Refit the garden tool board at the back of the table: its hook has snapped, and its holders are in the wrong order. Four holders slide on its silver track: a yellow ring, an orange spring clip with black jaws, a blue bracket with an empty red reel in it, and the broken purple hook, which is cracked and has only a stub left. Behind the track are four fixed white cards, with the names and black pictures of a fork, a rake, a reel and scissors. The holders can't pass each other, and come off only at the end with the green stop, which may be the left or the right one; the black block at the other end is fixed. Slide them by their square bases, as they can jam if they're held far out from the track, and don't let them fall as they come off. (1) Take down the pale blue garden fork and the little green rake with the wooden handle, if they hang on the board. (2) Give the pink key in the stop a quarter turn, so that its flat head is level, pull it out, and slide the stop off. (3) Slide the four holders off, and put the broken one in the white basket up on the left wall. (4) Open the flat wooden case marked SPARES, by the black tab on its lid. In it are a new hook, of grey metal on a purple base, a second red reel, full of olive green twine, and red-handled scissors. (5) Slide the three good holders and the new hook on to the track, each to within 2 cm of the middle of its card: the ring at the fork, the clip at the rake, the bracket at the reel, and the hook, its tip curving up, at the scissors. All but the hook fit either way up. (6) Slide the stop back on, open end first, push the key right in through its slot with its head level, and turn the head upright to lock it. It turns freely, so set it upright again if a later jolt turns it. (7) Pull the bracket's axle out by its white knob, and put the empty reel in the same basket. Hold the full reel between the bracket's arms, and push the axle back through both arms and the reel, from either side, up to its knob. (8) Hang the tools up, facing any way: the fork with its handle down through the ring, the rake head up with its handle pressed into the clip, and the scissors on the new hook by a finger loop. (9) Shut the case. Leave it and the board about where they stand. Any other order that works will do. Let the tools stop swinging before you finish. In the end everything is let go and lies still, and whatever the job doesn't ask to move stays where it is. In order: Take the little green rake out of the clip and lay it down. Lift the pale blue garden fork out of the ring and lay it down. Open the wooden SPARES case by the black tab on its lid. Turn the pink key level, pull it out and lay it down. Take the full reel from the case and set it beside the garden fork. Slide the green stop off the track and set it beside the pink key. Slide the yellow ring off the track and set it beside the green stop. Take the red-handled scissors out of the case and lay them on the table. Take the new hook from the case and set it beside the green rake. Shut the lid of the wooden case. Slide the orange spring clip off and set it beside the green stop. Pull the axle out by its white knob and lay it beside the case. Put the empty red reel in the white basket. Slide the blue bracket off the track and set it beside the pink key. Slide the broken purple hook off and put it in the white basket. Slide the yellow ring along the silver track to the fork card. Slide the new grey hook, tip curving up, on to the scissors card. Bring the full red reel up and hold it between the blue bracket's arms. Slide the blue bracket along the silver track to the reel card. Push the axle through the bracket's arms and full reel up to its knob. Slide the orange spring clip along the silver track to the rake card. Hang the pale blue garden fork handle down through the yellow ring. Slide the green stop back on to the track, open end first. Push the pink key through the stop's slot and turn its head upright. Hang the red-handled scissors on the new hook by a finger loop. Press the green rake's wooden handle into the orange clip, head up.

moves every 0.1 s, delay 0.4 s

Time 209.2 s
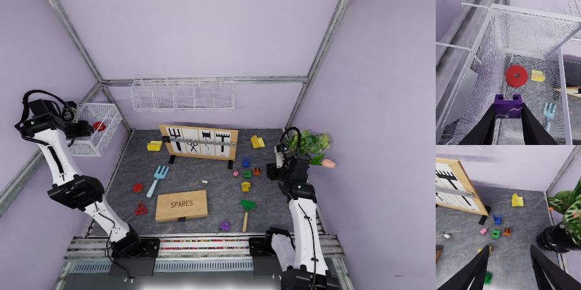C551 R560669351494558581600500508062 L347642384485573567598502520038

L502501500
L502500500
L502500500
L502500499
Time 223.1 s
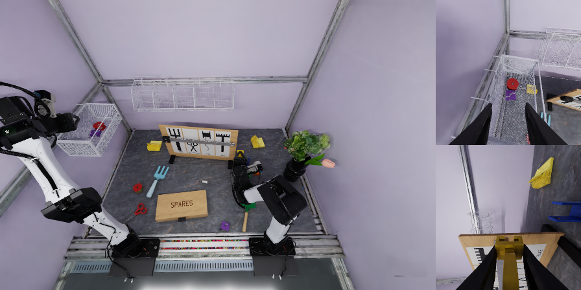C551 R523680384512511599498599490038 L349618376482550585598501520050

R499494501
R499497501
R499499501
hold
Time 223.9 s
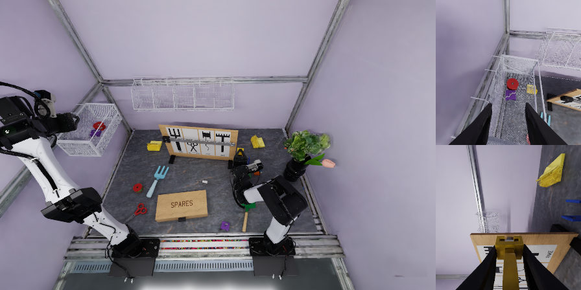C551 R523675384511505599496600496038 L349618376482550585598501520050

R510502523
R510508523498500499500
R505515520496498498500
R501516514496498497500
R497514509496498498500
R493513506496499498500
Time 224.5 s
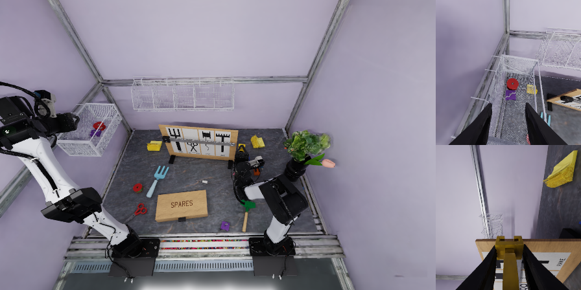C551 R525671388512501599494600499038 L349618376482550585598501520050

R491513505496499498500
R492514504496500498500
R491515504496500498500
R490516504495500498500
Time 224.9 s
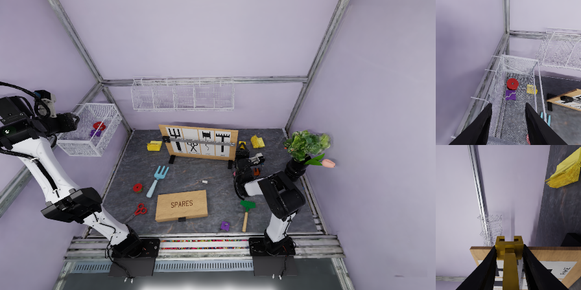C551 R525672392511501599494600499038 L349618376482550585598501520050

R494515504496501498500
R498515502496502498500
R500515501496502498500
R501514501496502498500
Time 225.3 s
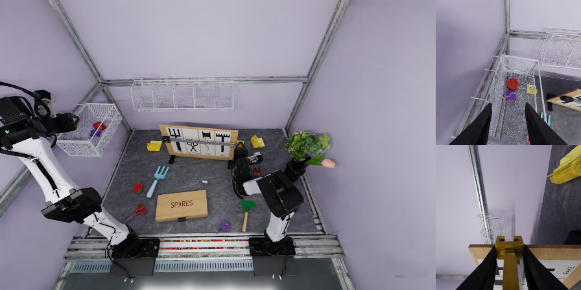C551 R523671393509501600494600499038 L349618376482550585598501520050

R501514501496501498500
R500514501496501498500
R500512501496501498500
R500508500497501499500
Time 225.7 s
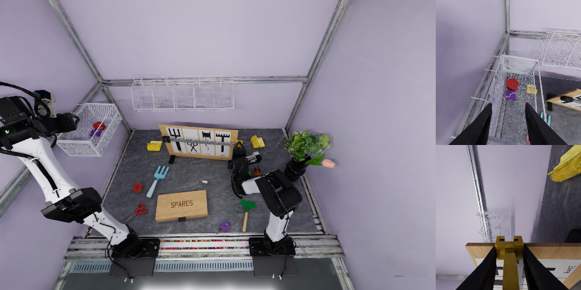C551 R522672394509501600494600499038 L349618376482550585598501520050

R500504500
hold
hold
hold
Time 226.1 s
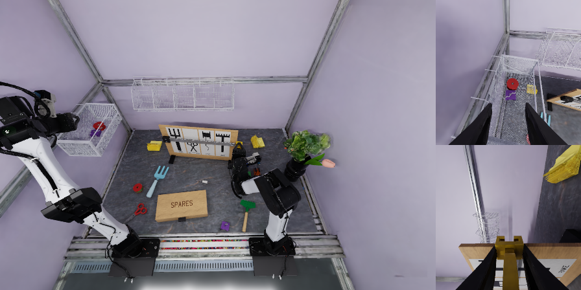C551 R522675394510504599496600496038 L349618376482550585598501520050

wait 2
R498500500
R496500499
R494500499
R494500499
R492499500
R490499501
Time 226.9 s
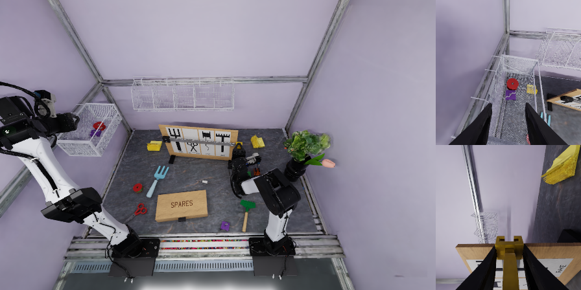C551 R521675394511505599496600495038 L349618376482550585598501520050

R489499502
R491500502
R494500500
R497500500
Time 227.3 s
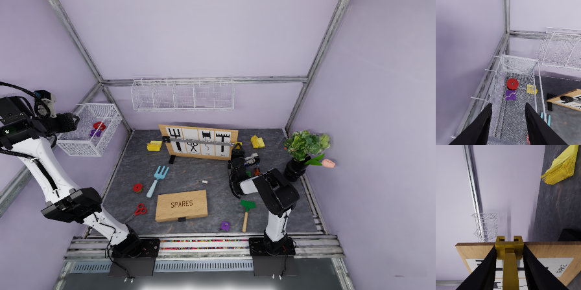C551 R521675394513505599496600495038 L349618376482550585598501520050

R498500500
R498500500
hold
hold
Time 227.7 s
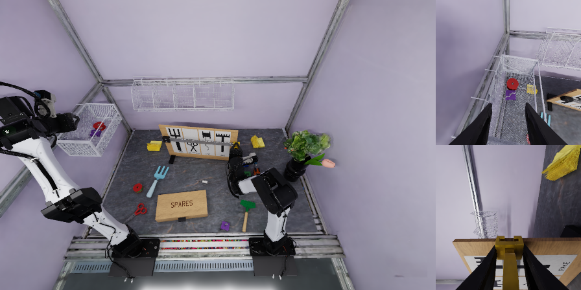C551 R518675395512505599496600495038 L349618376482550585598501520050

hold
R494500501500497500500
R489500502500495500500
R482500503500493500500
R478500503500493500500
R469500504500496500500
R461500505
R464499505
R466499504
